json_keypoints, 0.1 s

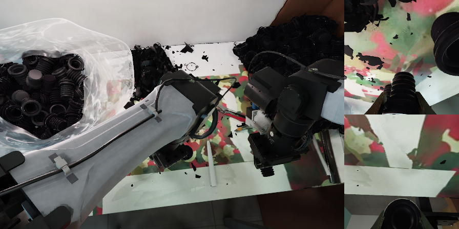R 208 -200 69, -32 -4 -95, 12 -99 0, 35. L 257 58 49, -7 25 -96, -88 -47 -6, 34. Camera 148 48 541, 39 -7 -92, -9 -100 4
{"right": {"points": [246.2, -195.2, 182.3, 204.3, -173.0, 68.7, 210.7, -227.3, 68.9]}, "left": {"points": [265.7, 27.6, 165.2, 233.3, 45.3, 47.8, 281.2, 70.9, 51.0]}}

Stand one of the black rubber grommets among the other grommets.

{"right": {"points": [246.1, -195.1, 182.3, 205.1, -180.4, 68.7, 209.8, -219.9, 68.8]}, "left": {"points": [268.1, 28.1, 149.7, 234.9, 46.9, 34.2, 270.2, 66.5, 34.3]}}
